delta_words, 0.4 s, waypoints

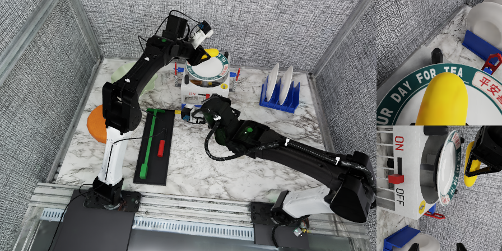R 97 597 458, -6 37 93, -3 -93 37, 31. L 75 610 697, 74 53 40, 49 -2 -87, 35. Camera 871, 1 86 51, 100 -1 0

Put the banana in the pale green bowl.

R right 0 tipaway 0 close 1 L left 85 up 25 away 14 tipnear 2 ccw 13 tipleft 2 close 35
